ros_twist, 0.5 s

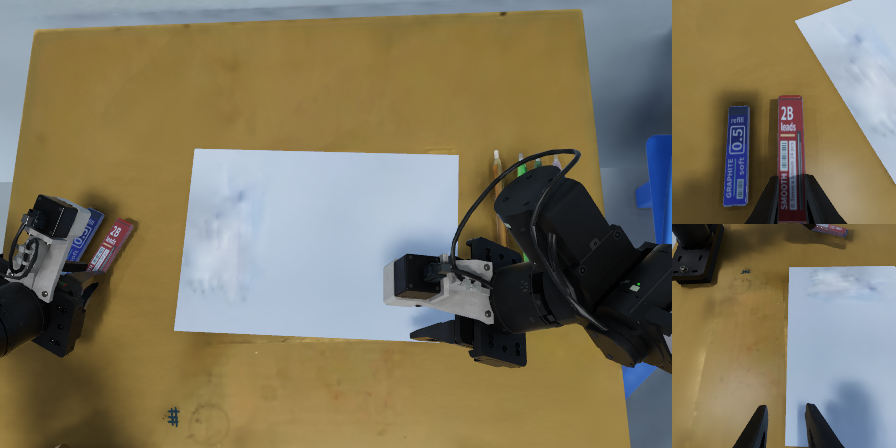R 176 -7 102, 1 75 -66, 100 -2 -2, 29. L 237 337 42, 57 -33 -75, -47 -88 3, 19. Camera -6 15 871, 34 7 -94, 1 -100 -7

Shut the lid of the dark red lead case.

right_twist: {linear: {x: 0.000, y: 0.000, z: 0.000}, angular: {x: 0.00, y: 0.00, z: 0.00}}
right_gripper: {position: 0.030}
left_twist: {linear: {x: 0.000, y: 0.001, z: -0.001}, angular: {x: 0.00, y: 0.00, z: 0.01}}
left_gripper: {position: 0.012}
